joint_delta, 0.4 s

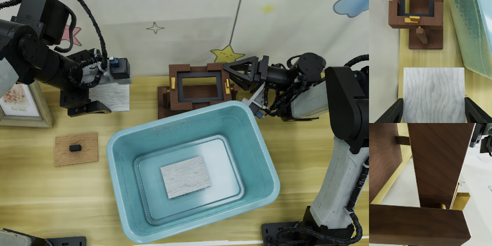R joints -1 129 50 82 -77 -92, 409 -154 103, 25 97 1, -10 1 100, 20. L joints -18 99 89 -68 25 70, 323 132 181, 6 -46 -89, -100 0 -7, 79. Camera 59 -5 726, 32 -5 -95, -6 -100 3

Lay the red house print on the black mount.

R500498498511500498489 L432573604501470401481
